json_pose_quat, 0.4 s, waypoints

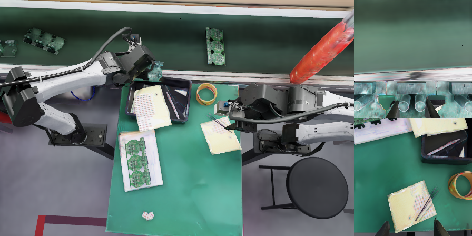R 30 -149 202, 2 56 -83, 100 -3 0, 47. L 254 171 135, 61 -7 -79, -7 -100 3, 26. Camera -198 13 962, 29 1 -96, 4 -100 0
{"right": {"position": [0.030, -0.149, 0.202], "rotation": [0.203, -0.688, -0.664, -0.210], "gripper": 0.047}, "left": {"position": [0.254, 0.171, 0.135], "rotation": [0.025, 0.946, -0.031, 0.320], "gripper": 0.026}}

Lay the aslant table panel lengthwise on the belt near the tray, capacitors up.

{"left": {"position": [0.307, 0.208, 0.128], "rotation": [0.019, 0.941, -0.007, 0.338], "gripper": 0.015}}
